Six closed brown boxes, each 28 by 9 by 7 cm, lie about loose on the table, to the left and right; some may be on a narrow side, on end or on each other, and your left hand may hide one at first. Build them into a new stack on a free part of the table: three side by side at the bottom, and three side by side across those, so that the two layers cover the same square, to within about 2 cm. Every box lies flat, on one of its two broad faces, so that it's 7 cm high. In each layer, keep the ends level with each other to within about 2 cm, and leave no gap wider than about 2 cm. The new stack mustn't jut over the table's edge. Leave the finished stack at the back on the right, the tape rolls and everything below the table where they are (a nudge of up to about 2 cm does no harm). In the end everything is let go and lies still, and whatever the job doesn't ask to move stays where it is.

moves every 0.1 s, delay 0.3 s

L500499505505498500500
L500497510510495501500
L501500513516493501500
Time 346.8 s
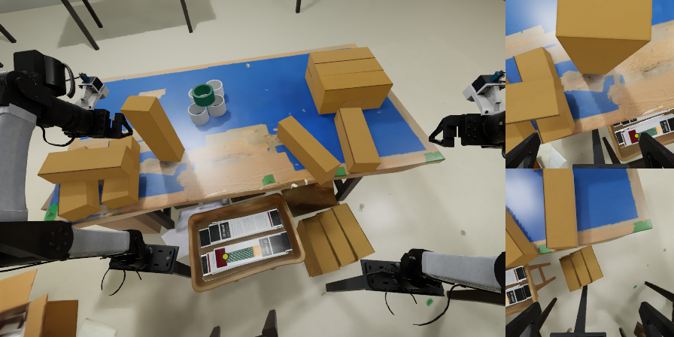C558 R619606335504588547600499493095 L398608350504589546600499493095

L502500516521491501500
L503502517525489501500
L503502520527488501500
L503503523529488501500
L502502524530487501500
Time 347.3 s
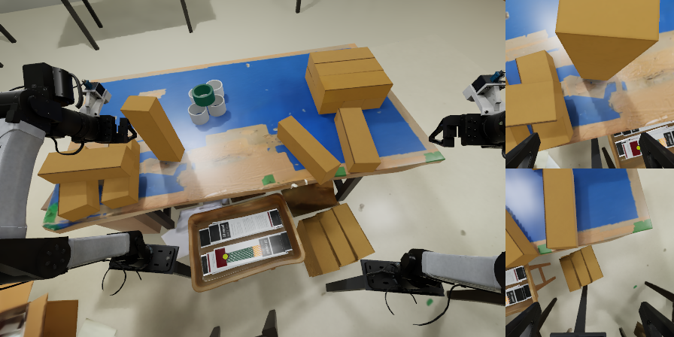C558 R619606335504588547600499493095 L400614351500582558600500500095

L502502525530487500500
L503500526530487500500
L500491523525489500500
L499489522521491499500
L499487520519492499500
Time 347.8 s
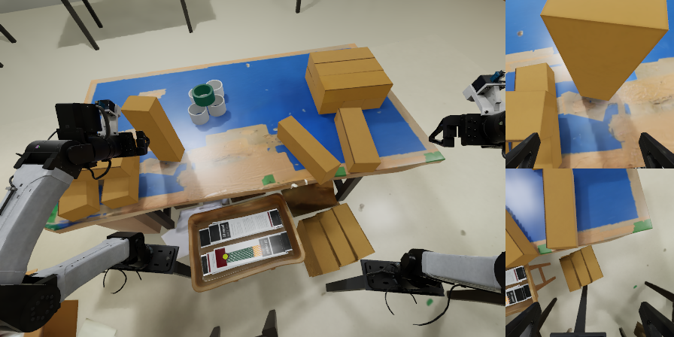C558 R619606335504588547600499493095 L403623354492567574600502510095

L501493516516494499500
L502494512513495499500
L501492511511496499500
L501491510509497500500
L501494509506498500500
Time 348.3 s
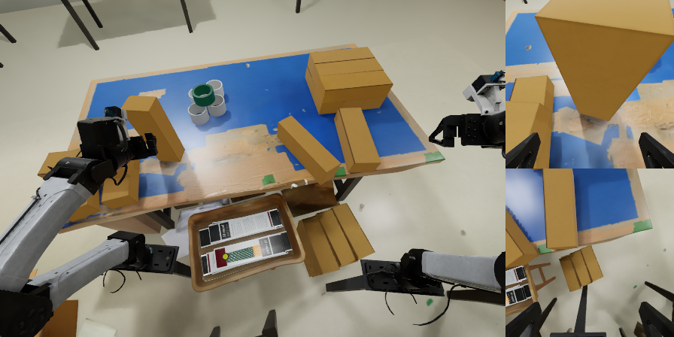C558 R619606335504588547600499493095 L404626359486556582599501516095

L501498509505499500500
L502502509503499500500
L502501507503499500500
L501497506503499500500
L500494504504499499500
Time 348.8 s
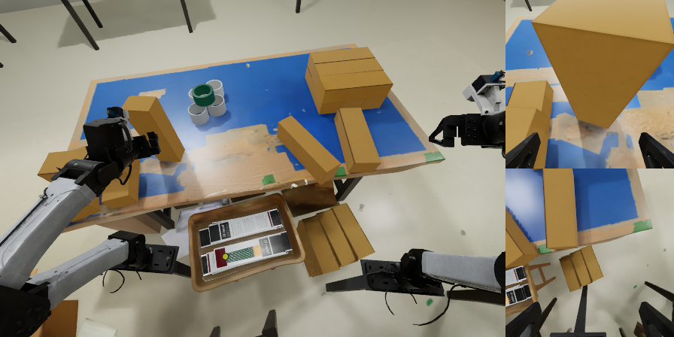C558 R619606335504588547600499493095 L405627361485552584598501517095

L500494504504499499500
L500494504504499499500
L500494504504499500500
L499496503503499500500
L500497502
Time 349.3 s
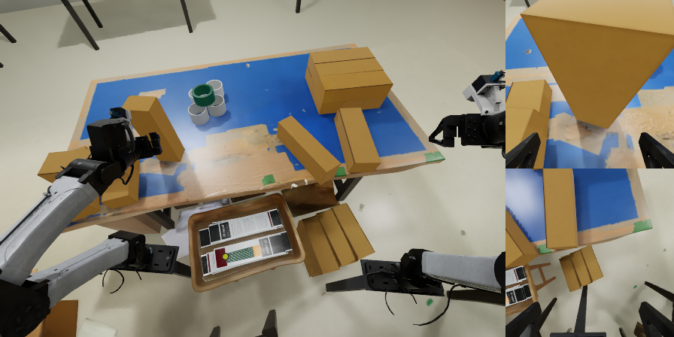C558 R619606335504588547600499493095 L405627361485552584599501517095

hold
hold
hold
hold
hold
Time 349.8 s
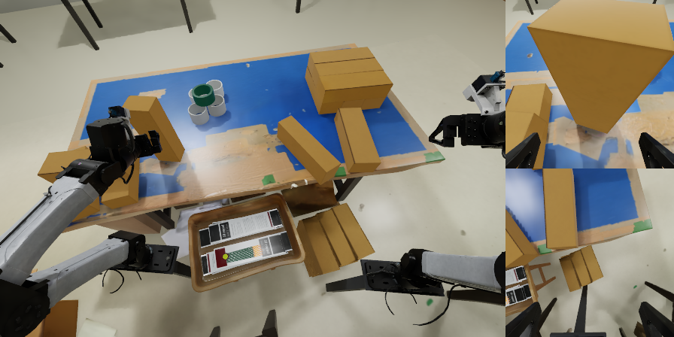C558 R619606335504588547600499493095 L405626362484550585598500518095

L503499509501503500500
L505498519502506499500
L506498530501505499500
L506496536501504500500
L502489531503505500500
L496484523504505499500
L492482515505508499500
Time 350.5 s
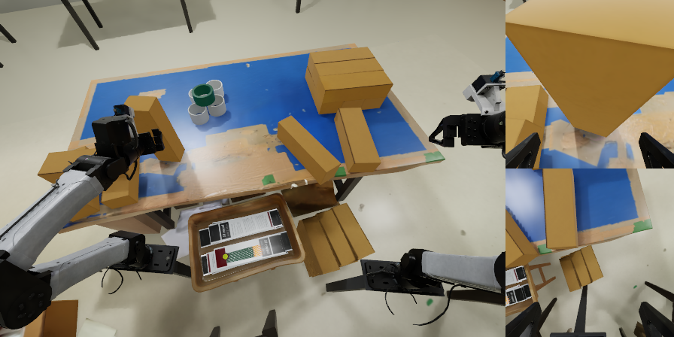C558 R619606335504588547600499493095 L406630368485553584599501517095

L494483513504511500500
L501486515504518500500
L505486519504523501500
L506487521504523501500
L507487520504522501500
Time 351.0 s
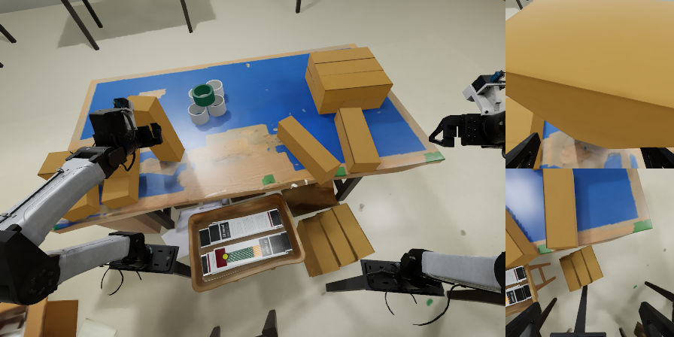C558 R619606335504588547600499493095 L403629374492552585600499510095

L507487515504515501500
L504486510504509501500
L503485507504505501482
L500485506504503501482
L499486506504502501488
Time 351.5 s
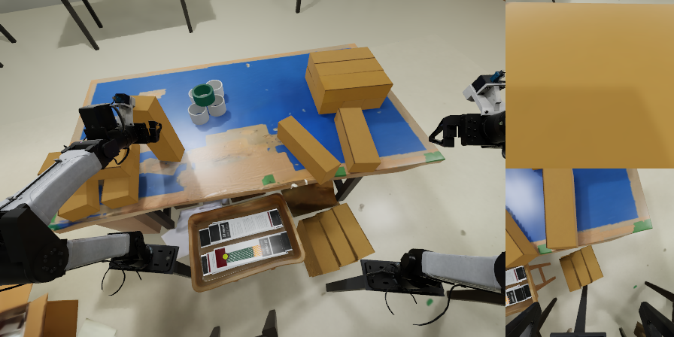C558 R619606335504588547600499493095 L403630379508553584600499491095

L499486506504502500488
L499486506504502500488
L499479504502502500490
L500473502500502500490
L500456503503501500490
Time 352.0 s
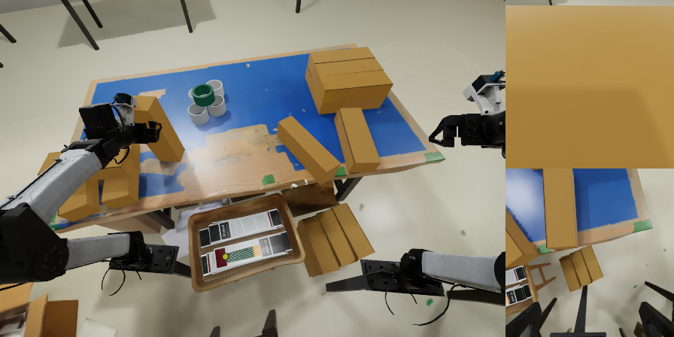C558 R619606335504588547600499493095 L403630379509553584599499490089

L502440505507501500490
L502445507509501500490
L502459506509501500490
L502476503507501500490
L502485501505501500490
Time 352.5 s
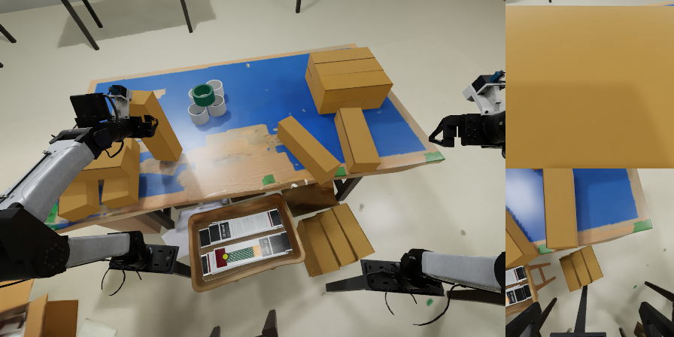C558 R619606335504588547600499493095 L403620379509555583599499490089

L502482503506501500490
L502480504508501500490
L502480505508501500490
L502480505508501500490
L501481504507501500490
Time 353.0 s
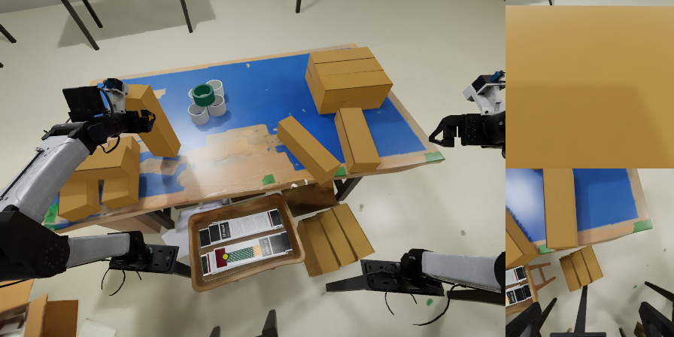C558 R619606335504588547600499493095 L403619379509556583599499490089

L501483503506501500490
L501486502505501500490
L501491501503501500490
L501497500
hold
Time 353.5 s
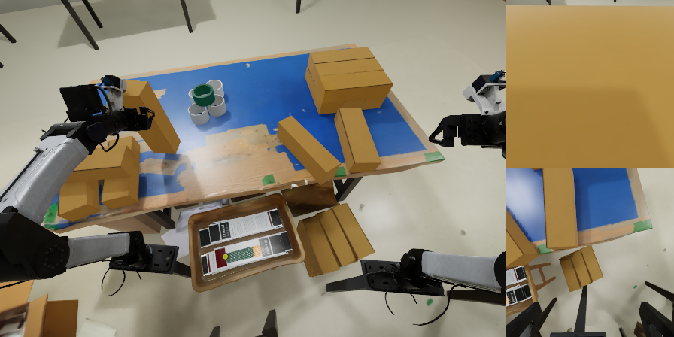C558 R619606335504588547600499493095 L403615380510550586599499489089

L500503499
L500504500
L500503500
L500503500
L500503499
L500503500
L500503499
L500503499
L500502499495496497490
L501500498492493495490
L504501501489488491490
L508505503486484488490
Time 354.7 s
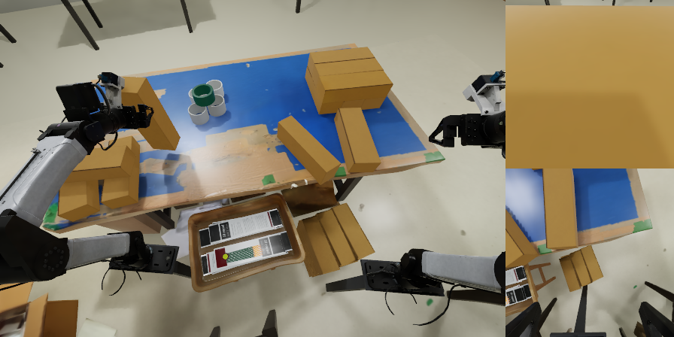C558 R619606335504588547600499493095 L403614380510550586599499489089

L512514504483481485490
L512521503480479484490
L511525502479478483490
L510525502479478484490
L510526501479477484490
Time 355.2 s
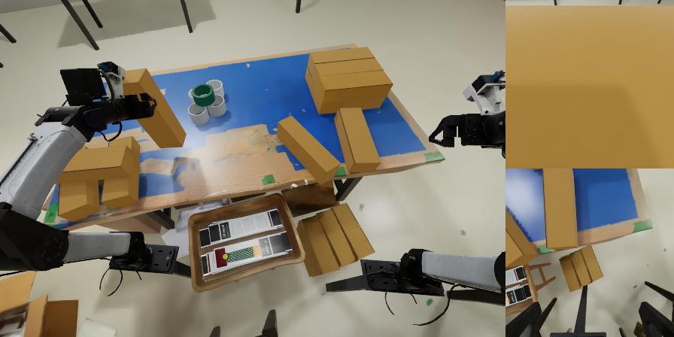C558 R619606335504588547600499493095 L409610383507557582599485501089

L510526500479477485490
L511527499479478485490
L511528498478478485490
L512529498478478485490
L512531497477478485490
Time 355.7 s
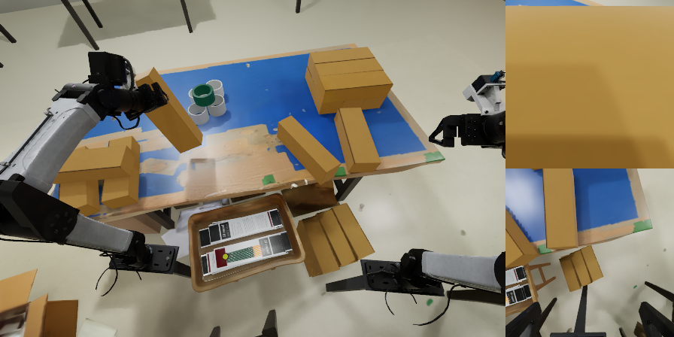C558 R619606335504588547600499493095 L417614387506570571591467525089

L513532495477478486490
L514533494476479486490
L515533493476479486490
L515534493476480485490
L516535491475480485490
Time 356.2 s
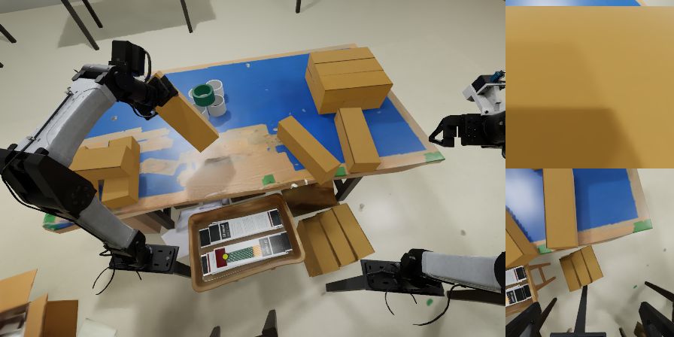C558 R619606335504588547600499493095 L424618392507580559575457549089

L517535490474481485490
L518536490474481485490
L519536489474481484490
L519537487473481484490
L520537487472481484490
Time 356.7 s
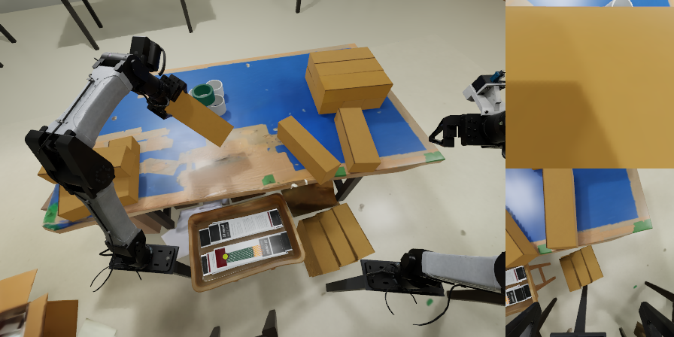C558 R619606335504588547600499493095 L432625397515588546552453572089

L521537488472482484490
L522538487472482484490
L522539486471482484490
L522539485471482483490
L523539486471483483490
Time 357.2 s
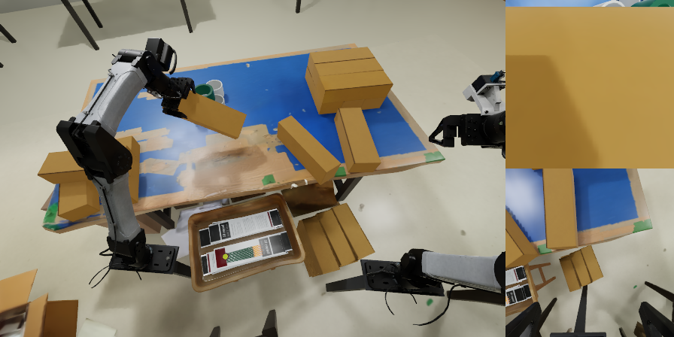C558 R619606335504588547600499493095 L439632402526590535526459587089

L524540486471483482490
L524540488472483482490
L524542489472483482490
L522541490475485484490
L520538491478488486490
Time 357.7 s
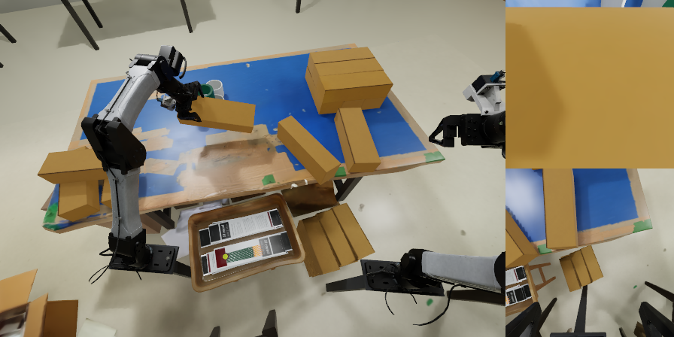C558 R619606335504588547600499493095 L447642405539589524501473596089

L516535489480490488490
L513532485481493490490
L509534481481495493490
L506535478481497495490
L504535477482498496490
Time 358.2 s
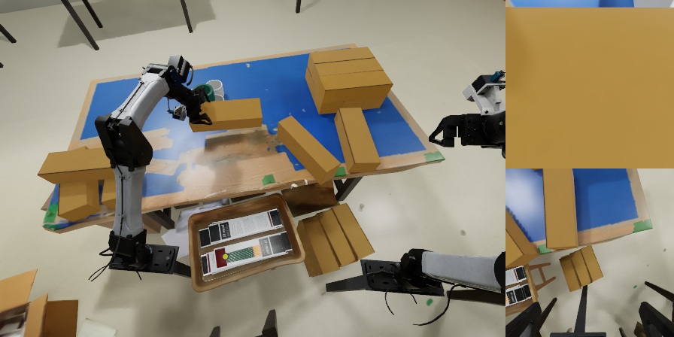C558 R619606335504588547600499493095 L452649409548585522486482597089

L504535476482499497490
L503534476482499497490
L503532476483499497490
L503532475483499497490
L503530475483500498490
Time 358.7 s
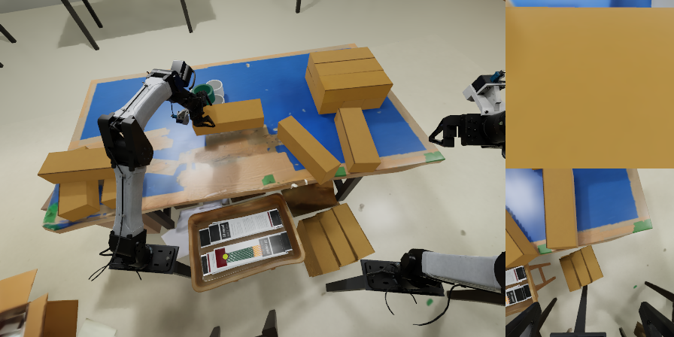C558 R619606335504588547600499493095 L452653409549585521484485598089

L503524476484500498490
L503521477485500498490
L503520477485500498490
L502520477485500498490
L503520477485500497490
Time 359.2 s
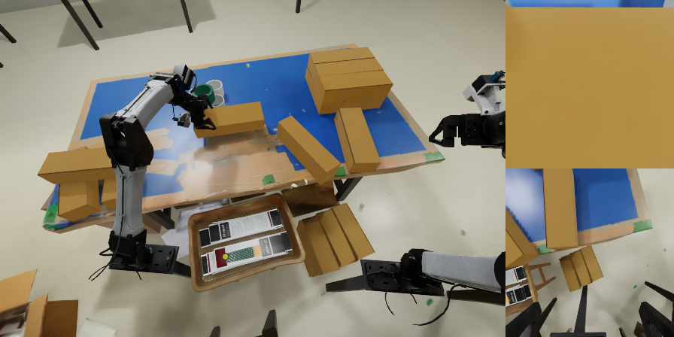C558 R619606335504588547600499493095 L452656409549585519484487598089

L502519477486500498490
L500515479488500499490
L499510484491500500490
L499504490494500500490
L500501495
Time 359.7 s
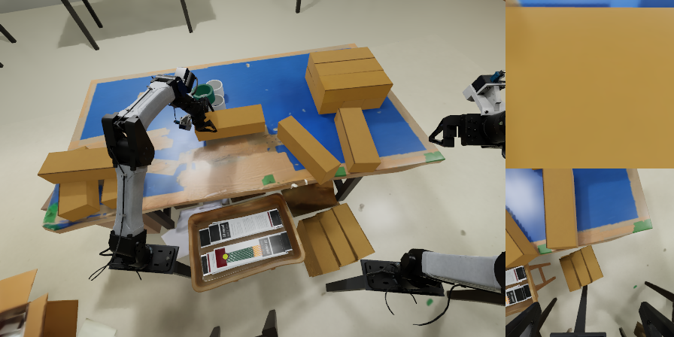C558 R619606335504588547600499493095 L453660405551585512483496599089

L500500498
hold
L500497502
L500497502
L500497502
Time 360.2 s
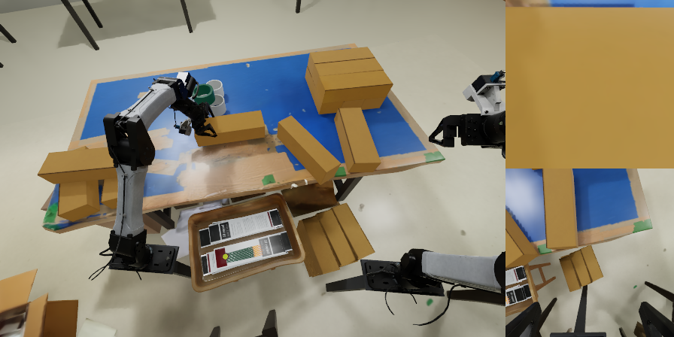C558 R619606335504588547600499493095 L453661402551586507483502599089

L500497502
L500497503
L500498502
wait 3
L500506502502500500490
L500512505503500499490
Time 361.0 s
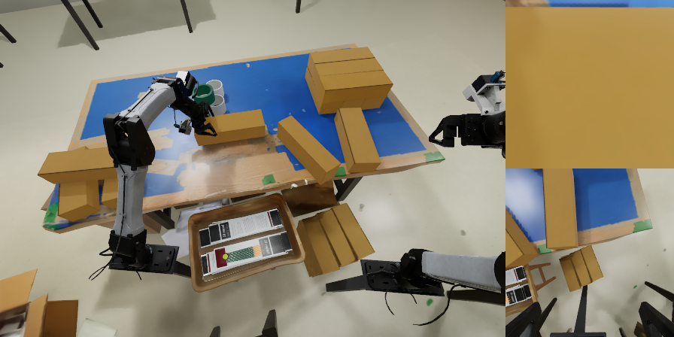C558 R619606335504588547600499493095 L453660403551585508483501599089

L500521504
L500524503
L501520502502500499490
L501516502
L498514501501500502490
L498516500
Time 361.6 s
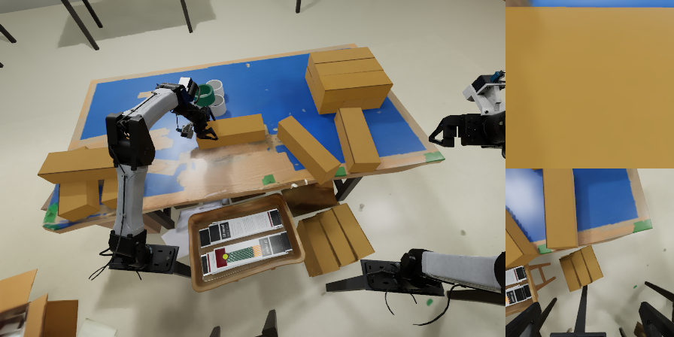C558 R619606335504588547600499493095 L453668403553584508483501599089

L498515500501500503514
L498516500501500503507
L498515500501500504506
L495515498499499505500
L494515497499499506500
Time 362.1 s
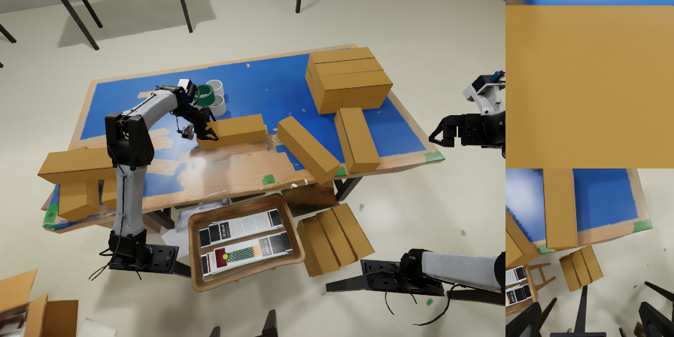C558 R619606335504588547600499493095 L454668404556582509483500599093

L493515497499499506500
L494496499502499505500
L494474502506499504500
L496452503511499501500
L497432503514499499500
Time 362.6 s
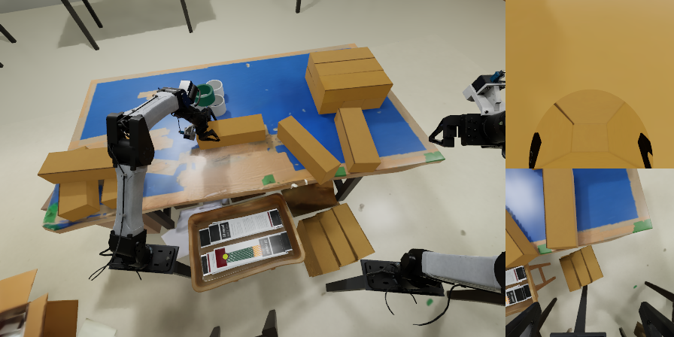C558 R619606335504588547600499493095 L454670404555583510484499599093

L497440503513499499500
L497460502509499500500
L497484501503499501500
L496498499
L496499499
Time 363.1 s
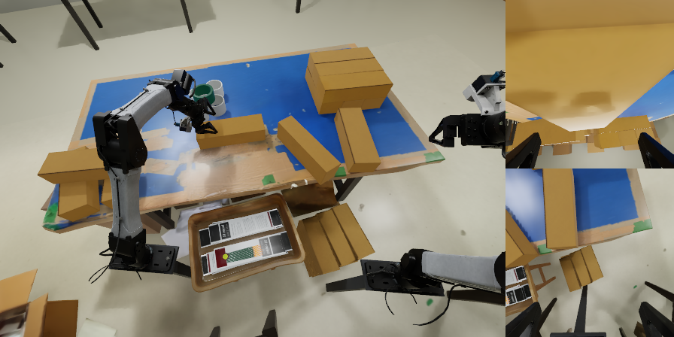C558 R619606335504588547600499493095 L454653405556580521483486598093

L496500499
L497499499
L497499500
L498498501
L499498501
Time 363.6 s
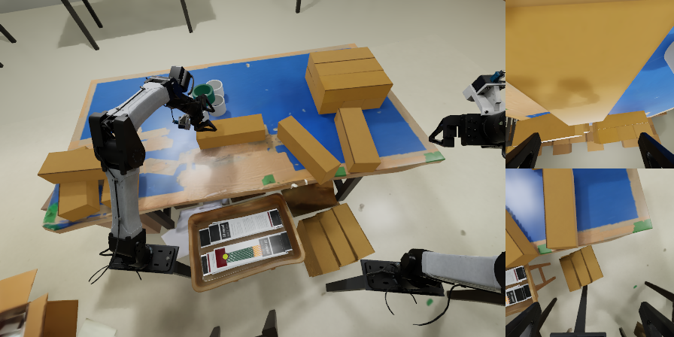C558 R619606335504588547600499493095 L454653405555581520483487598093

hold
hold
hold
L490497495500500504500
L479494489500500507500
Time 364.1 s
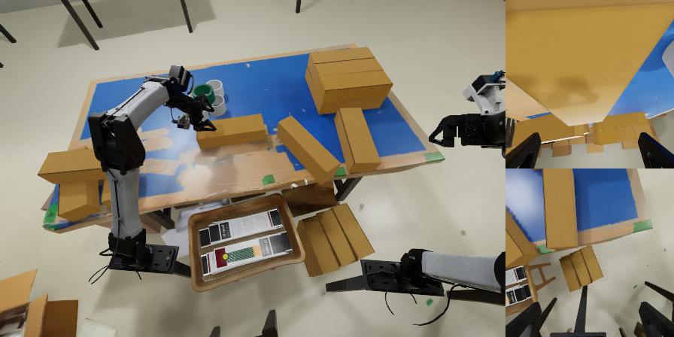C558 R619606335504588547600499493095 L454652405555581521483487598093

L468490483500500510500
L459484479501500511500
L454481478502500512500
L453482478502500512500
L455486476501500512500
L455489475500500512500
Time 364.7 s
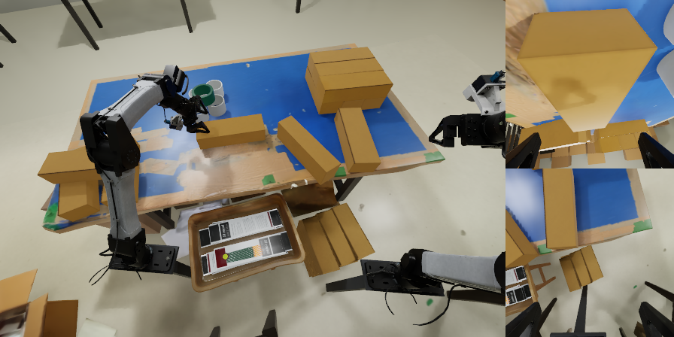C558 R619606335504588547600499493095 L444650400546586521483486598093

L465492479499501510500
L465491480500501510500
L463491479500501511500
L458490475500500512500
L465490480500500510500
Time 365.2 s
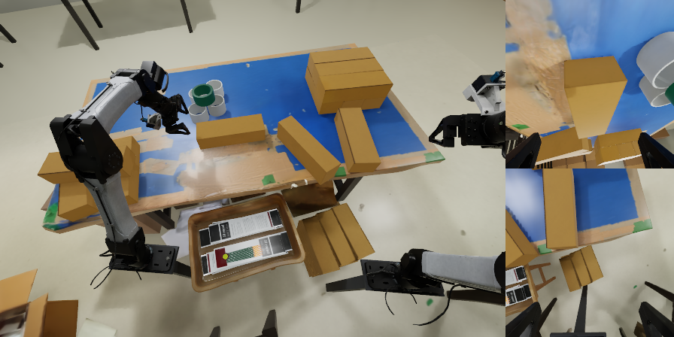C558 R619606335504588547600499493095 L428644393534591522484482597093

L465490480500501510500
L464492479499501510500
L458493475499501512500
L465493478499500510500
L465491478500501510500
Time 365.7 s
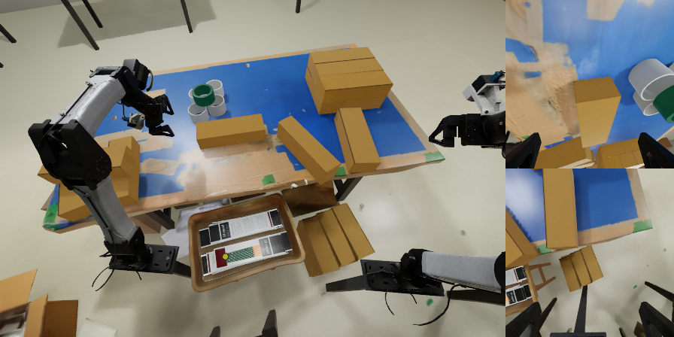C558 R619606335504588547600499493095 L416640388525594523485480597093

L464491479500501511500
L458493476499501512500
L465494480499500510500
L465494479499501510500
L464494478499501511500
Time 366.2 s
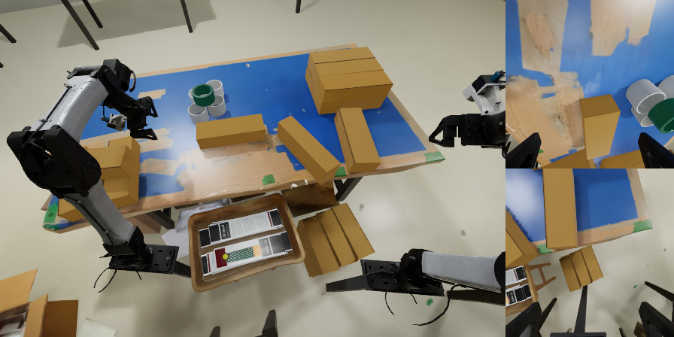C558 R619606335504588547600499493095 L402636381513596524485478596093

L458493476499501512500
L465494480499501511500
L465494480499501511500
L464495479499501511500
L458495476499501512500
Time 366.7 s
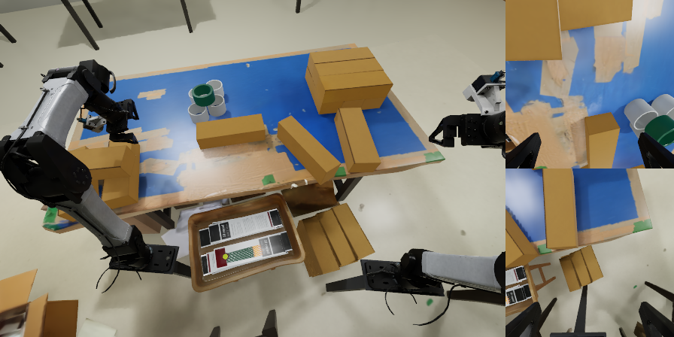C558 R619606335504588547600499493095 L387633374501597525486475596093

L465495480500501511500
L465494481500501511500
L464494483500502512500
L458494482501501513500
L464496485501501512500
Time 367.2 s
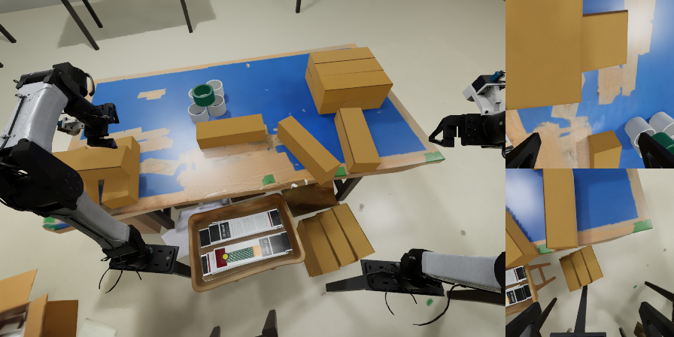C558 R619606335504588547600499493095 L375631368491596525487474596093

L464496485501501512500
L462495486502501513500
L455496484502501514500
L462496487501501512500
L465498489502501512500
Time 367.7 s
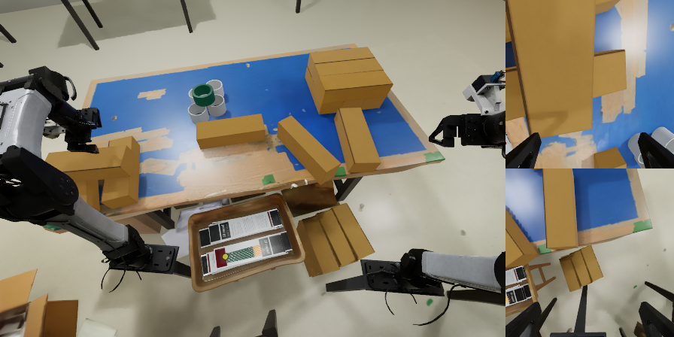C558 R619606335504588547600499493095 L362629362480595525489472596093

L468501490502501511500
L469503489502500511500
L469500490502499511500
L475499494502500510500
L483501495501501507500
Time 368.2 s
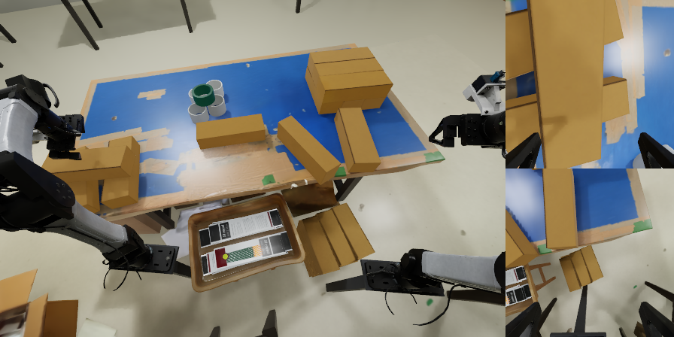C558 R619606335504588547600499493095 L349630355470592525490471595093

L488504495501500506500
L491506494500500504500
L492506494500500504500
L492505495500499504500
L492505495501499504500
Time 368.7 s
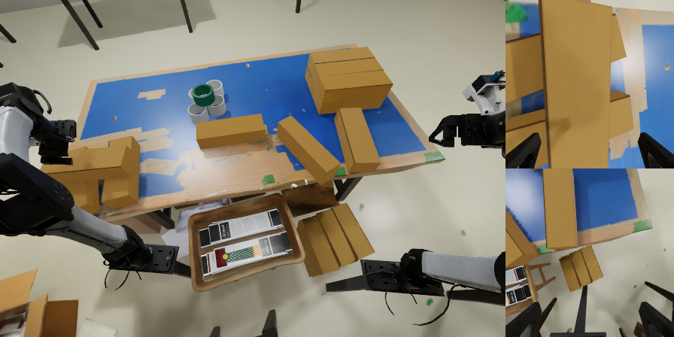C558 R619606335504588547600499493095 L344633353466591525491471595093

L492505494501499504500
L493502495501499504500
L494500497501500504500
L495498499501500504500
L495498499501500503500
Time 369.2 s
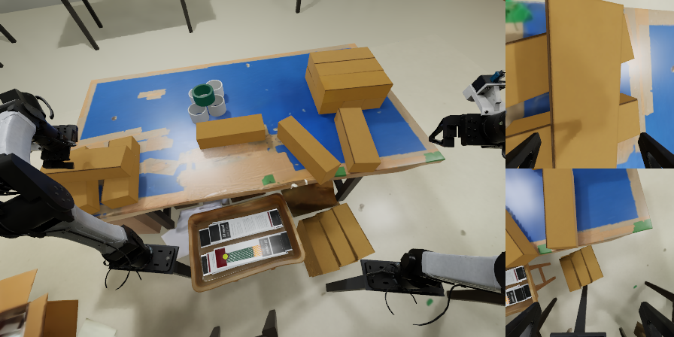C558 R619606335504588547600499493095 L344635352466591524490471595093

L495498498501500503500
L495498498501500503500
L496499498
L497499499
hold
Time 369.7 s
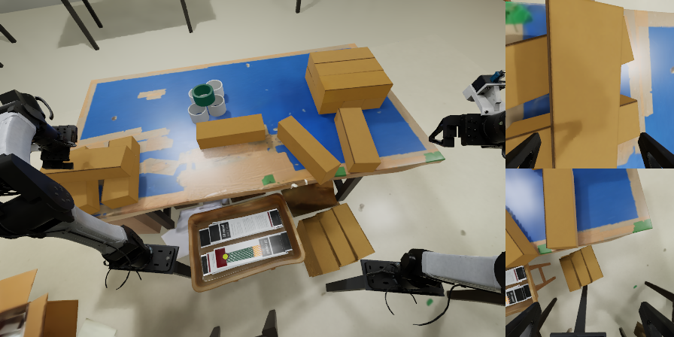C558 R619606335504588547600499493095 L343635352465590524490471595093

hold
hold
hold
hold
L501506500502500501500
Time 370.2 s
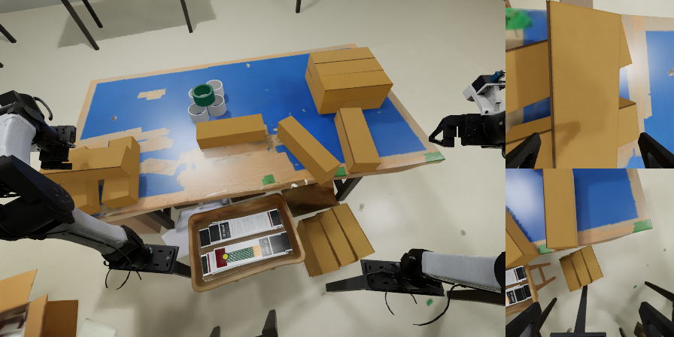C558 R619606335504588547600499493095 L342635352463589525491470595093

L500512501504501502500
L500525501502500501500
L499532504
L497527514501500500500
L496519522500500499500
L495510524498500499500
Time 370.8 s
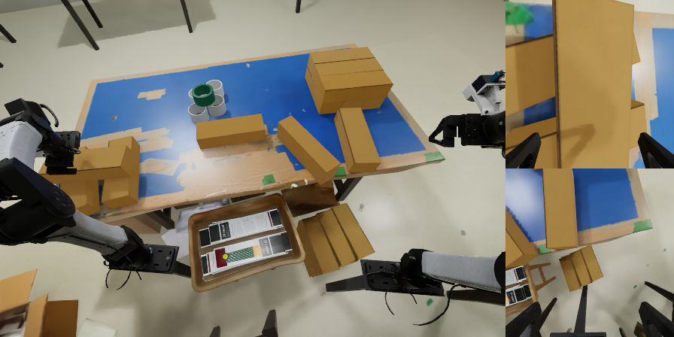C558 R619606335504588547600499493095 L343643350463590525491470595093

L497507521495499499500
L500506515488499499500
L502508508481499498500
L502512509478499498500
L502514510479499498500
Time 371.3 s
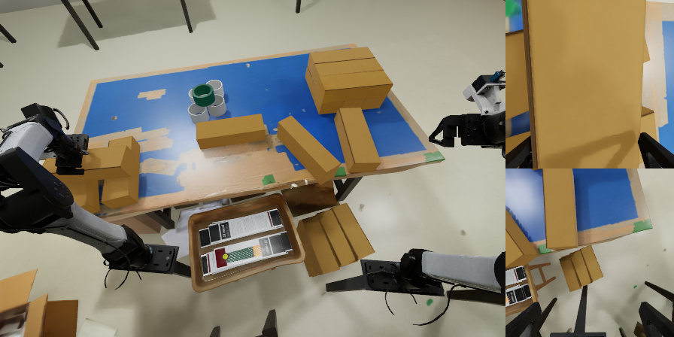C558 R619606335504588547600499493095 L341648355464591520491475596093

L502515510484499498500
L502515510490500498500
L503511508495500499483
L503507508498500499483
L503505509500500499488
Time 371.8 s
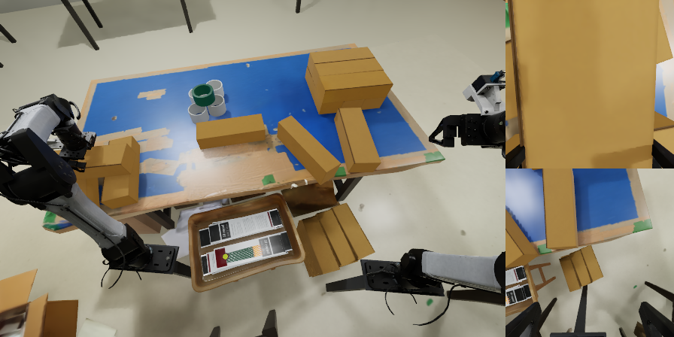C558 R619606335504588547600499493095 L341652357465594498491499600093

L503505509500500499488
L503505509500500499489
L505495506499500498490
L507485502498500497490
L505468501500500498490
L501452498502499500490
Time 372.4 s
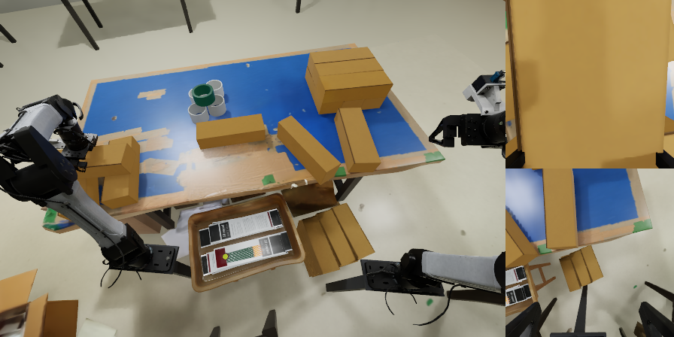C558 R619606335504588547600499493095 L341652358466594495491502600088

L499458496502498501490
L500473493
L503489489
L503493490
L501492493
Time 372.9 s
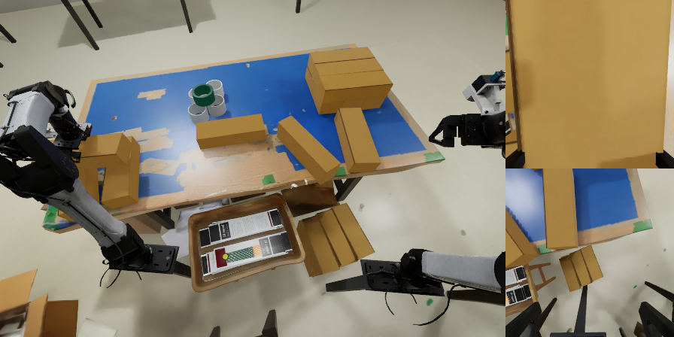C558 R619606335504588547600499493095 L341642361466594498492499600088

L500492494
L500492496
L500492498
L499492499
L499492500
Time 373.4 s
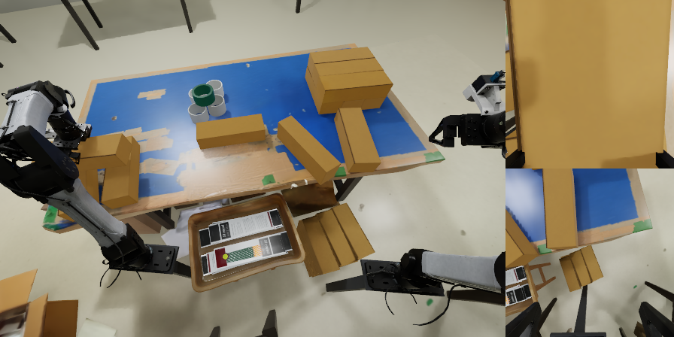C558 R619606335504588547600499493095 L342642359467594495491502600088

L498492500502500502490
L499493500
L499495500
L498498500
hold
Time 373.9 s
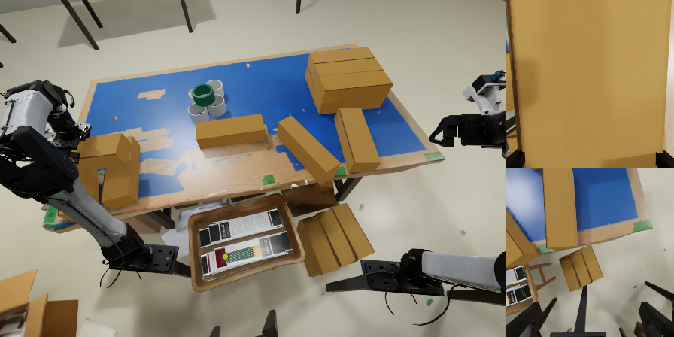C558 R619606335504588547600499493095 L342641359467594496491501600088

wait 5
L504498502500505501490
L510495503500510501490
L521492504500517502490
L531490504499523502490
L540491505499528502490
